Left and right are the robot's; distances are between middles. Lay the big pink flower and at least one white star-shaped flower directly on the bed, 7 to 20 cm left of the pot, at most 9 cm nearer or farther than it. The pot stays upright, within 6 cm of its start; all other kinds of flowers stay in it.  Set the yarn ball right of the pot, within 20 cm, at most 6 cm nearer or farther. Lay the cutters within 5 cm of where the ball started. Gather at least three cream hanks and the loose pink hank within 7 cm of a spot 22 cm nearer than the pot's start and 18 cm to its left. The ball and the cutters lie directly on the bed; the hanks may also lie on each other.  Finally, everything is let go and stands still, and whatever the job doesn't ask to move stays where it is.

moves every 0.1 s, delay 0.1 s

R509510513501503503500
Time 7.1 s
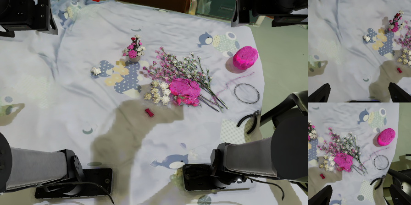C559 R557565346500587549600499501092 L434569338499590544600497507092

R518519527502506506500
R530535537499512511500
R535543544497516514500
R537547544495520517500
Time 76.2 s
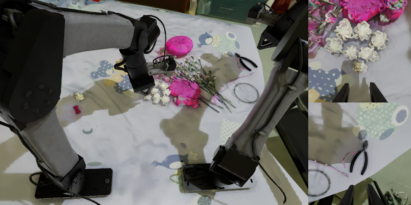C559 R600615385489596525564488576023 L495630343517598505533499405033

L506495502501503498500
L505496501
L503499499
L502500498
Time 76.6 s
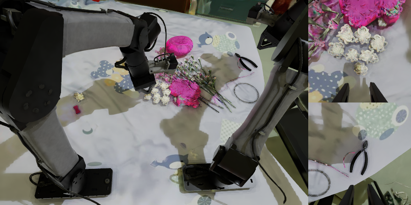C559 R600615385489596525564488576023 L496628344519598506530500405033

hold
hold
hold
hold
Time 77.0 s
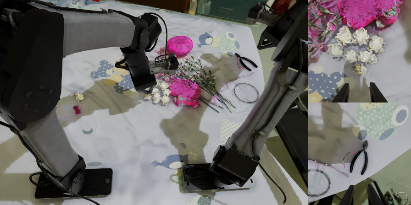C559 R600615385489596525564488576023 L496628343519598505529500404033

hold
L503513504502501499500
L506526507504502498500
L504534503502502499500
L499538496
L497530494498500501500
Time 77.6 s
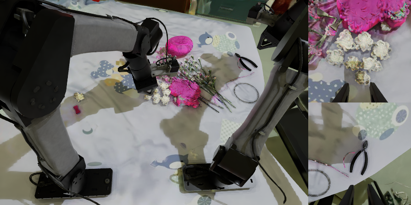C559 R600615385489596525564488576023 L498634345520598507528501404033

L496522493498500501500
L497514495
L496511493
L496510493
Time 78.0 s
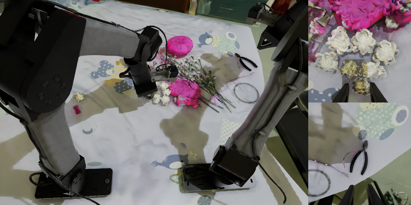C559 R600615385489596525564488576023 L498638345520598507528501404033

L495510492
L495510492
L495510492497500502500
L496507494
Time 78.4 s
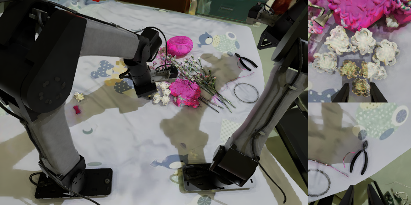C559 R600615385489596525564488576023 L497639344520598506528500404033

L498504497
L498502497
L499501498
hold
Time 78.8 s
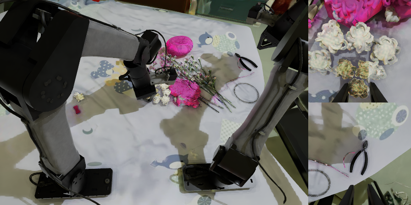C559 R600615385489596525564488576023 L497641343519598505528499404033

hold
hold
L500499500500500500495
L501499500500500500495
L501499501500500500492
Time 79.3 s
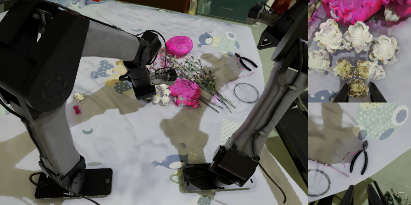C559 R600615385489596525564488576023 L497641343519598504528499404031

L501499501500500500492
L501499502500500499492
L501499502501500499492
L501499502501500499492
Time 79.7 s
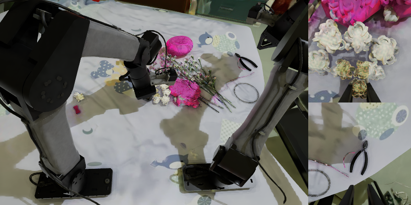C559 R600615385489596525564488576023 L497641343519598504528499404020

L500499501500500499492
L500499501500500500495
L500499501500500500495
L497481495498500501506
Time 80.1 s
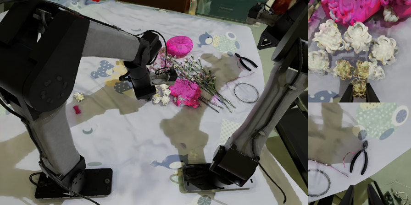C559 R600615385489596525564488576023 L497641343519598504528499404019

L493463490496501503500
L485453494498502501500
L478448499502503499500
L453461498503502498500
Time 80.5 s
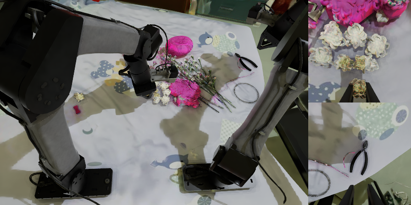C559 R600615385489596525564488576023 L496635342518598502526497403019

L431476499503501499500
L416489494502499500500
L413497486499500501500
L419499488500500500500
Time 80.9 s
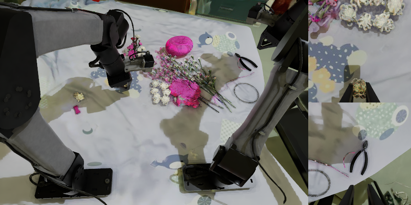C559 R600615385489596525564488576023 L478628345520598507530501405019

L425499492502500500500
L442510494503499500500
L458520495503499500500
L479525495502500500500
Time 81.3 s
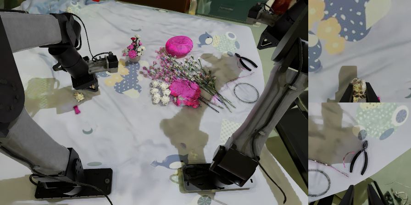C559 R600615385489596525564488576023 L451630344518598508537501407019

L491527497501500499500
L497523496499500499500
L498518493498500499500
L498510495
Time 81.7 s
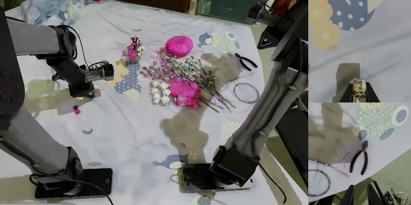C559 R600615385489596525564488576023 L447638343518598508537501407019

L498506495
L498504495
L498504494
L498504494
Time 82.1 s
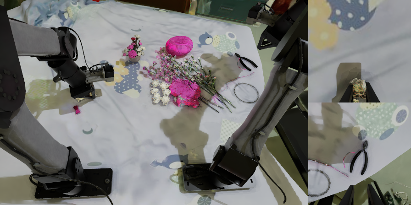C559 R600615385489596525564488576023 L447639343518598509536502407019

L498504493
L499503494
L499502496
hold
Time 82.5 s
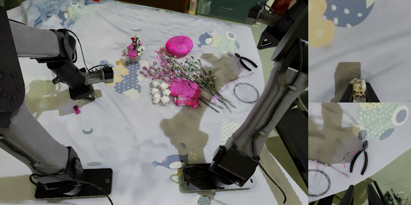C559 R600615385489596525564488576023 L446640341519598508537500407019

hold
hold
hold
L500500500500500500515
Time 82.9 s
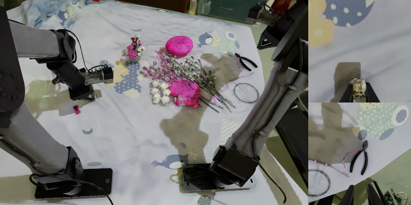C559 R600615385489596525564488576023 L446640341519598508537500407019

L500500500500500500515
L500500500500500500509
hold
hold
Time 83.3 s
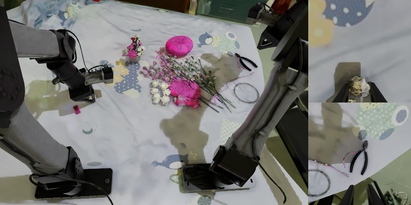C559 R600615385489596525564488576023 L446640341519598508537500407033

hold
L501481495497496500500
L502462490494493500500
L515454500496481501500
L527451514501469503500
L552465520502457503500
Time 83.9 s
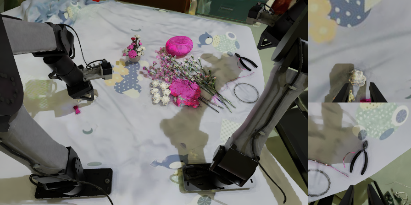C559 R600615385489596525564488576023 L447635340519598504542496409033

L568479520501447504500
L575488520502441504500
L575489525505438504500
L574491528506442504500
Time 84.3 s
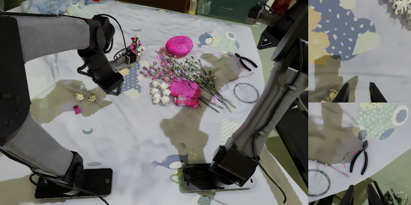C559 R600615385489596525564488576023 L472629342514599507574494433033

L575494529507447503500
L567493527508462502500
L556492524509475502500
L532491521509484502500
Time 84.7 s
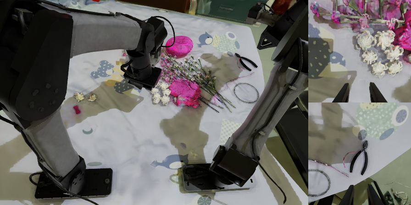C559 R600615385489596525564488576023 L497630346508599511593496464033

L514491517508489502500
L502491514507491503500
L501491513507494503500
L501491513507496503500
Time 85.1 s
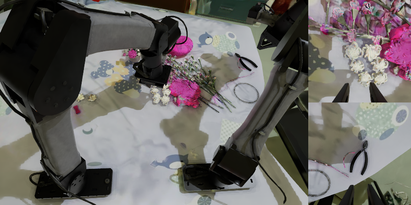C559 R600615385489596525564488576023 L503630347508599513596496473033

L501491513507497503500
L501493511506497502500
L501496506504499502500
L501499502
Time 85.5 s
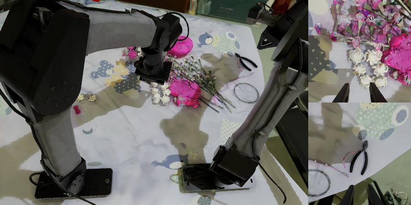C559 R600615385489596525564488576023 L502628350506598518597499476033

hold
hold
hold
hold
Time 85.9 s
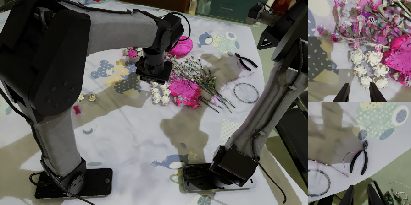C559 R600615385489596525564488576023 L503628351504598519597501476033

L504513503501500498500
L507526506503501497500
L505533504502501498500
L500537498
L498529495499500500500
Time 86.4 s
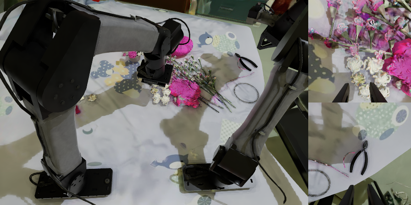C559 R600615385489596525564488576023 L504634352505598520597500476033

L497521495499500500500
L499513496
L498509496
L498508495
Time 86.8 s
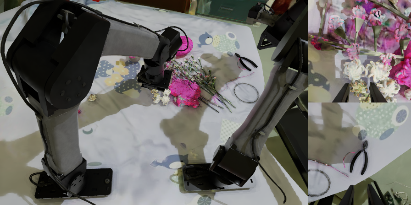C559 R600615385489596525564488576023 L503639352505598520597500476033

L497508494
L497508494
L497508494
L497507495
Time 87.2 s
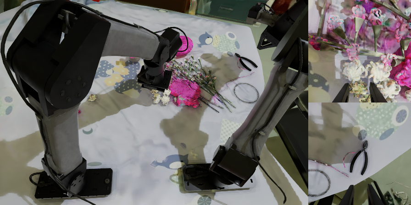C559 R600615385489596525564488576023 L503640351505598520597500476033

L499504497
L500502499
hold
hold
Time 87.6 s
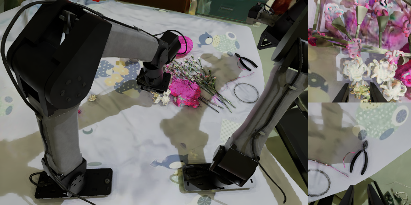C559 R600615385489596525564488576023 L503641350504598519597500476033

hold
hold
L500500500500500500495
L500500500500500500495
L500500500500500500492
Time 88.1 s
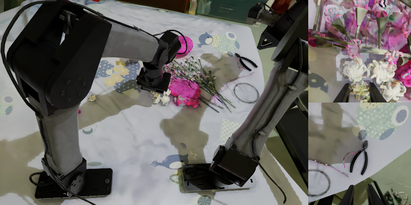C559 R600615385489596525564488576023 L503641350505598520597500476031

L500500500500500500492
L500500500500500500492
L500500500500500500492
L500499500500500500492
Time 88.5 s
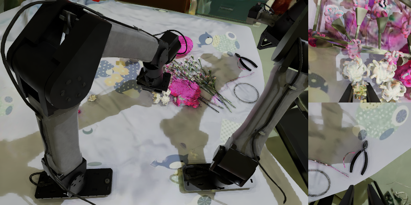C559 R600615385489596525564488576023 L503641350505598520597500476019

L500500500500500500492
L500500500500500500495
L500499500500500500495
L496482496498500502506
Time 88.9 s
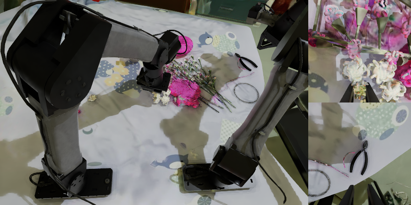C559 R600615385489596525564488576023 L503641350505598520597500476018

L493465491496500503500
L487454493498499501500
L484445496502498498500
L463453491504496497500
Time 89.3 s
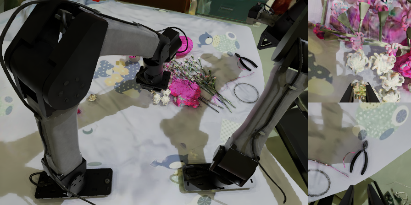C559 R600615385489596525564488576023 L502638349502599516597502476018

L444466485504494497500
L424483475501491499500
L420493470499492500500
L425493471500493499500
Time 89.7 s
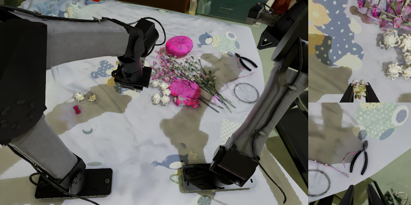C559 R600615385489596525564488576023 L487629344502598520599501484018

L428492472501495498500
L433493477504496497500
L438495481505497498500
L454507488505498498500
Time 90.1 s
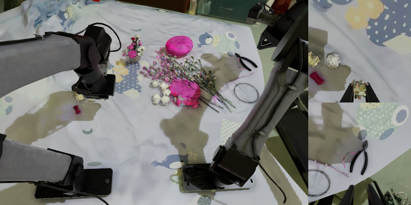C559 R600615385489596525564488576023 L457629334498598519600502500018

L468517495506499498500
L486522500505501498500
L494520503505502498500
L500513505504502497500
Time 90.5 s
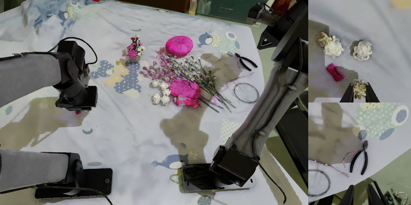C559 R600615385489596525564488576023 L446636328496598518600503506018

L501511503502502497500
L501505503502502498500
L501501504502502498500
L500498504502501498500
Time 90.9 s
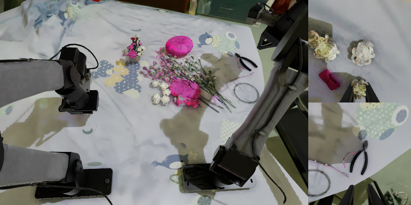C559 R600615385489596525564488576023 L446640328497598518600502505018

L500498503502501498500
L501497503502501498500
L501497503502501498500
L500498502
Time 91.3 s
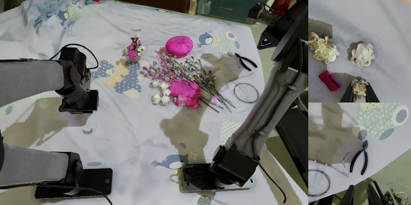C559 R600615385489596525564488576023 L446641329497598519600502505018

L500498502
L500498501
L501498501
L500498500
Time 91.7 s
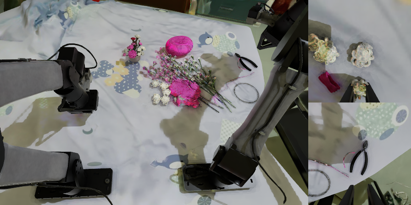C559 R600615385489596525564488576023 L446640329499598519600501505018

L500498501
hold
hold
hold
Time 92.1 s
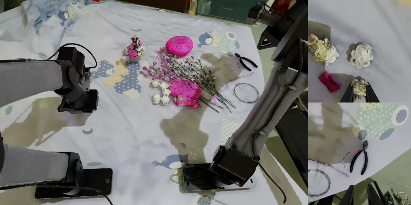C559 R600615385489596525564488576023 L446640329499598520600500504018

L500500500500500500515
L500501499499500500515
L500501499499500500509
hold
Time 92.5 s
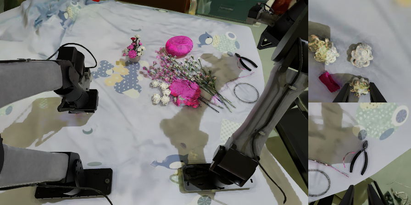C559 R600615385489596525564488576023 L446640329499598520600500504032

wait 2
L500485492496499500500
L500469485492499500500
L505457500495499502500
L510452518500499503500
